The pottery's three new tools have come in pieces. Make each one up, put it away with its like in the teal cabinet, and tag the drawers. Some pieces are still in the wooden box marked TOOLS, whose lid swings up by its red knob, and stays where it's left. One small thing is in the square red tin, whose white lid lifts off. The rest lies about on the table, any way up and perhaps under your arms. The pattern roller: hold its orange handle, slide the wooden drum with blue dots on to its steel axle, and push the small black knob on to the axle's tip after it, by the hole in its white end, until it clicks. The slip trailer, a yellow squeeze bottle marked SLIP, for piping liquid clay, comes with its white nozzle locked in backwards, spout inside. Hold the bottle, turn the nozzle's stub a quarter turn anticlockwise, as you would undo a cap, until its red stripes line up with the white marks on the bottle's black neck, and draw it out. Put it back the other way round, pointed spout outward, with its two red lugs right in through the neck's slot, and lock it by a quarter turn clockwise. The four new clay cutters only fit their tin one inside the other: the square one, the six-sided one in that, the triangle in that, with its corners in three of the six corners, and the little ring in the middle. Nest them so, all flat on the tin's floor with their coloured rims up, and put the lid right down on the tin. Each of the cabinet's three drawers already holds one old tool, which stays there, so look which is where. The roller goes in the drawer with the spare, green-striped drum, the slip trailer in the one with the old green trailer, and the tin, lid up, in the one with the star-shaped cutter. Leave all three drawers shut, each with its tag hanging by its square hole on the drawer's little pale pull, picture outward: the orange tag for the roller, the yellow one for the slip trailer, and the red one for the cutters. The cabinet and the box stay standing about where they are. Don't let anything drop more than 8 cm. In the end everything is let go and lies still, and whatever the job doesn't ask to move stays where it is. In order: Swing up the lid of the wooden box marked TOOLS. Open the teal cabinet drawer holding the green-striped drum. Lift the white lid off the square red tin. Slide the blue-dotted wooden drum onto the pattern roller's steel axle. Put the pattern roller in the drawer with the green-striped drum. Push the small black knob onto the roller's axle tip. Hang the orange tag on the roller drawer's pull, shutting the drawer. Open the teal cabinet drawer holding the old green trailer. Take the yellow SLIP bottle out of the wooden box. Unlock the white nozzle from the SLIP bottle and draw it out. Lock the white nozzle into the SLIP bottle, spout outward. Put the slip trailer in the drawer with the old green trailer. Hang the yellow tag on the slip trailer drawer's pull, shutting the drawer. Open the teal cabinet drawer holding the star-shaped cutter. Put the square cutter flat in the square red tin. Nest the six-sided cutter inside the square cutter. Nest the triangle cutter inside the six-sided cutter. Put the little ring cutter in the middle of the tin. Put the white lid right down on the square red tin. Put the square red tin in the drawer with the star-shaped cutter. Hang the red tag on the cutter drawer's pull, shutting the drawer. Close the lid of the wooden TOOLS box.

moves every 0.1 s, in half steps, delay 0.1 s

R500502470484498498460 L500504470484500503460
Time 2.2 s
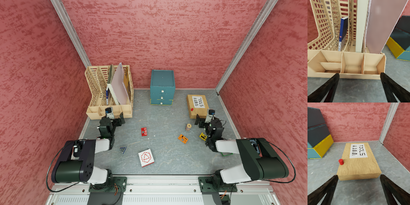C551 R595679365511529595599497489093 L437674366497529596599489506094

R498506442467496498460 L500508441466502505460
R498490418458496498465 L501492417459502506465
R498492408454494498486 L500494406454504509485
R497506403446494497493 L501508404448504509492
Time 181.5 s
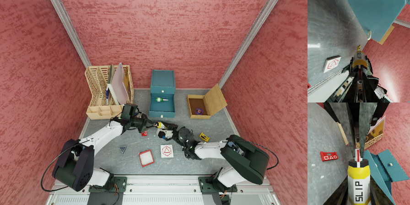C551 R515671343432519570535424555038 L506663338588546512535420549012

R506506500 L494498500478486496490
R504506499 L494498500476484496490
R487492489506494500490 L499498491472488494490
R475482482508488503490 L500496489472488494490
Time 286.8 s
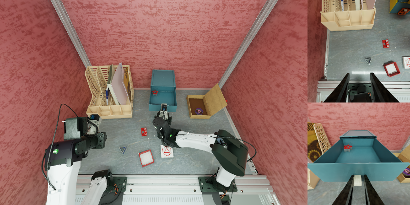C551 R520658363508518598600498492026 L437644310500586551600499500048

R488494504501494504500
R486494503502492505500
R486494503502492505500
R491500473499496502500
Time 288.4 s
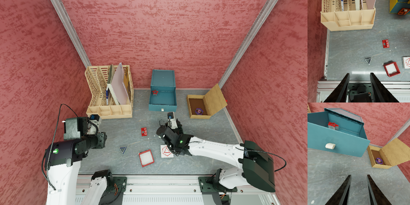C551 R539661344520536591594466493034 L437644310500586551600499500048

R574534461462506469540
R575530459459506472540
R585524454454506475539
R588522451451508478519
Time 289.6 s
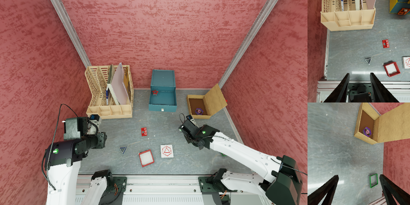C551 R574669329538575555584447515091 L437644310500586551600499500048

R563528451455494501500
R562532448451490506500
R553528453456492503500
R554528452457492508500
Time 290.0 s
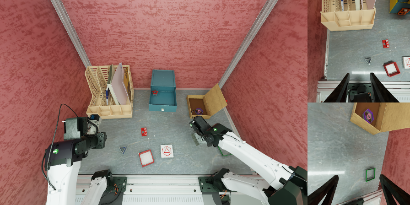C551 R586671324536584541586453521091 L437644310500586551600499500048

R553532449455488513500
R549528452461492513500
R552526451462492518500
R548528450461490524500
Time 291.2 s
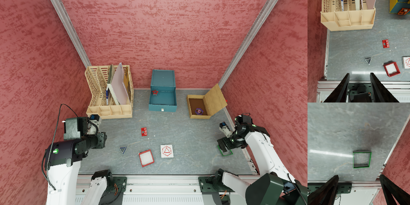C551 R618679309514599507596485522091 L437644310500586551600499500048

R508506490491496518500
R498512493492496516500
R494518493493498514500
R495522492493500514500
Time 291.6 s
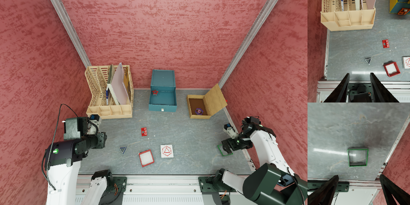C551 R622681308509599504597490522091 L437644310500586551600499500048

R495524490493502514500
R491526488493502514500
R490528488491502514500
R488528487491502514500
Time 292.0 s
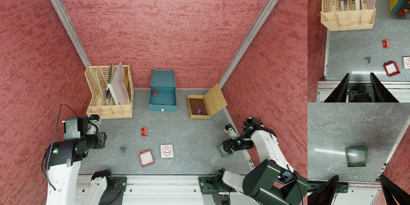C551 R624683307508600504598492520091 L437644310500586551600499500048

R490526488493502514500
R487522489493502514500
R484518490493500514500
R482514491493500512500
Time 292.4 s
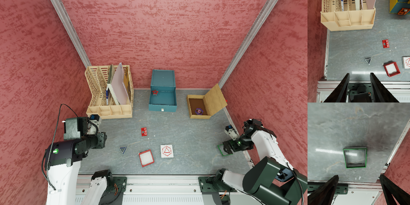C551 R625685307507600503598493519091 L437644310500586551600499500048

R482514491493500512500
R483512489493500512500
R481512489493500512500
R483510489494500511500
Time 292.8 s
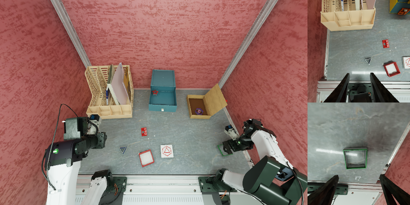C551 R625685307506600503598494519091 L437644310500586551600499500048

R488508491495500509500
R492504493496500505500
R494502493
R497498497
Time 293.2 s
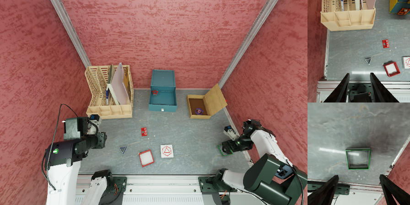C551 R623686306502600501598498519091 L437644310500586551600499500048

hold
hold
hold
hold
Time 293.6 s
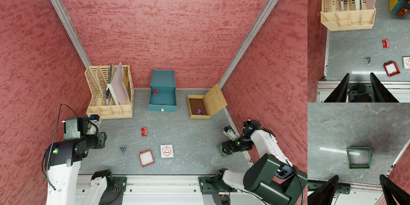C551 R623686306501600500598499519091 L437644310500586551600499500048

hold
R506516513503500497500
R509530522506502496500
R509532522506502496500
R507534522
R504532523503500497500
R503532520
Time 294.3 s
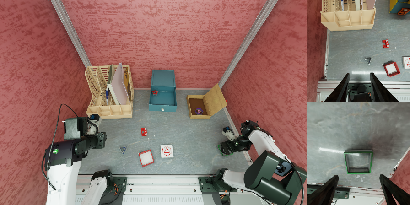C551 R623691307502600501598498519091 L437644310500586551600499500048

R502526518
R503522514
R502520513
R500522511501502498500
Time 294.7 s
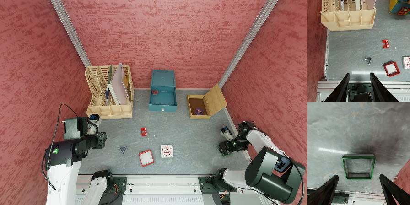C551 R623695308501600500598499519091 L437644310500586551600499500048

R500524511
R500524511
R501518509
R503510510
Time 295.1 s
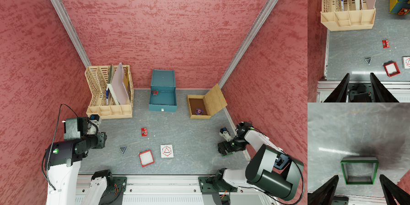C551 R623698308501600499598499519091 L437644310500586551600499500048

R503506510
R504506508
R502506507
R502506507
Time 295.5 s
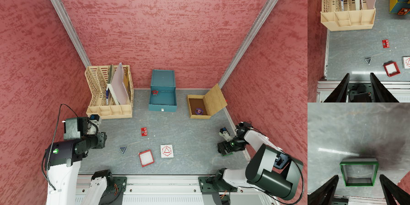C551 R623698309501600500598499519091 L437644310500586551600499500048

R501504504
hold
hold
hold
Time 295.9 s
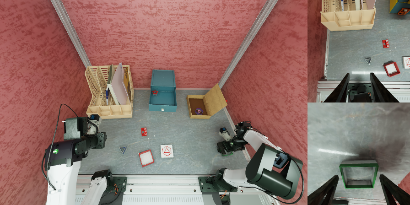C551 R623699309502600501598498519091 L437644310500586551600499500048

hold
hold
R501500498497500501460
R503500499498500499460
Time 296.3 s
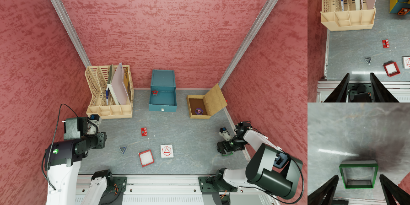C551 R623699309502600501598498518082 L437644310500586551600499500048

R503500499500500500460
R503500499500500500460
R502500501500500500460
R503500499500500500460
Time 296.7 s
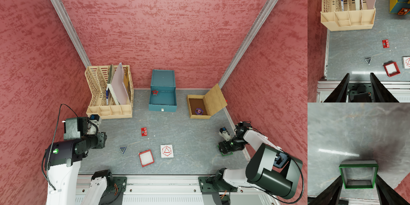C551 R623699309502600501598498518068 L437644310500586551600499500048

R501500498
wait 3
R491468488494498504490
R483436477489498507490
R456428480492488505490
R432432488497478501490
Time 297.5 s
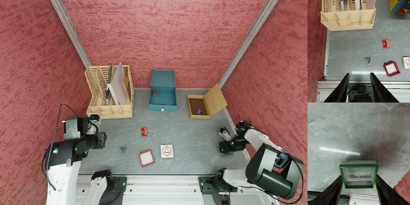C551 R622695308500600498598500519068 L437644310500586551600499500048

R430456487499476502490
R425472485497476501490
R421482484497478501490
R423488484497478501490
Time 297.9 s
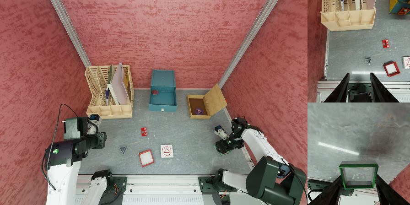C551 R611688308501600498594499534068 L437644310500586551600499500048

R419490483497478501490
R419490483497478501490
R423490483497480501490
R423490483497480501490
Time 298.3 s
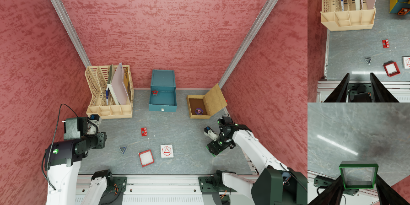C551 R598687308502600498586499551068 L437644310500586551600499500048

R423490483497478501490
R425490485499478502490
R424486487499478502490
R421484490499476502490
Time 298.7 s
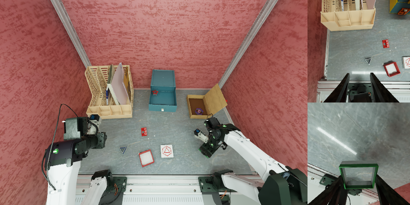C551 R587687306503600497577500563068 L437644310500586551600499500048

R421482495501478503490
R419482496501476504490
R417482495499474504490
R419482496499474504490
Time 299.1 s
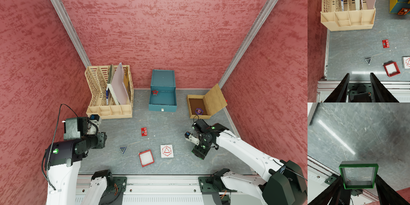C551 R573686304504600497563500577068 L437644310500586551600499500048

R415482494499474504490
R414482490499472504490
R419482489499474504490
R419482489497472503490
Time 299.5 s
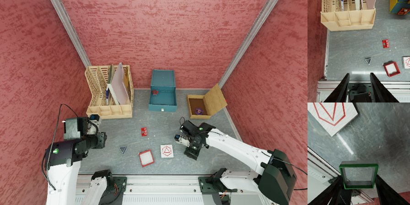C551 R560685304505600497548500588068 L437644310500586551600499500048

R415482488497470503490
R421484488495470502490
R420484486495468502490
R418482485493466502490
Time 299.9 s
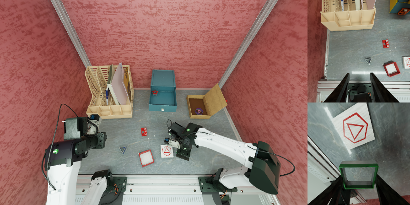C551 R547684303506600497533501595068 L437644310500586551600499500048

R425482483493468502490
R421482482493464502490
R422482480494462500490
R428484480494464500490
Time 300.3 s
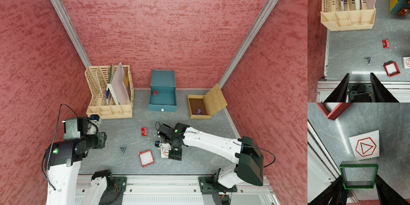C551 R534682302507600497516502599068 L437644310500586551600499500048

R427484479492464497490
R427482478492462497490
R433484480492466497490
R433484480493464495490
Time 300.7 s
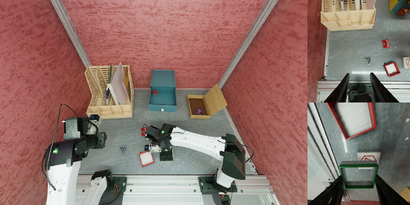C551 R520681301508600497497503600068 L437644310500586551600499500048

R433484480493462495490
R434484482493464495490
R439492482494468498490
R448496485496474499490
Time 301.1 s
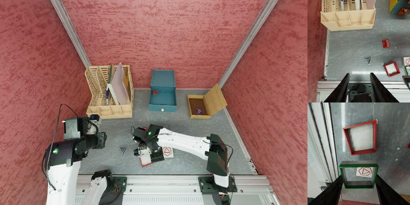C551 R507680300509600497480504598068 L437644310500586551600499500048

R454500487498478499490
R458500487498482499490
R470498489498486499490
R483504489498490499490
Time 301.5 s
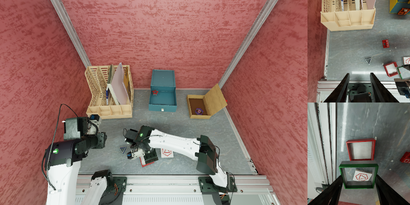C551 R499681299508600498471504596068 L437644310500586551600499500048

R493510491499492497490
R495514492499494497490
R495518492499494497490
R493520491
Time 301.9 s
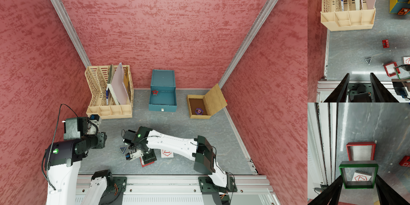C551 R497683299509600498469505595068 L437644310500586551600499500048

R492522493
R493524491
R495520492
R495514492
